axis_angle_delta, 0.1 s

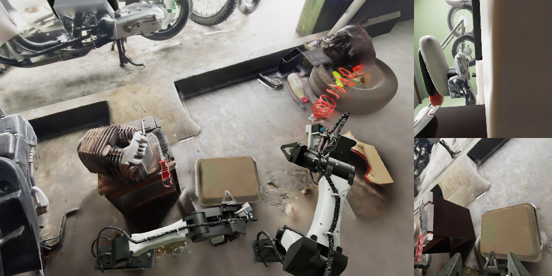R 287 -313 145, 73 42 -55, 3 -82 -58, 45. L 262 -115 -242, 100 5 -6, -6 3 -100, 92. Camera -143 -3 865, 56 -3 -83, -4 -100 0

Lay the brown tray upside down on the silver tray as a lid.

right rotation: 0.46 -0.35 0.82 0.1; gripper: 4.6
left position: -0.7 1.5 -3.5; rotation: 0.94 0.24 -0.24 8.0; gripper: 9.4
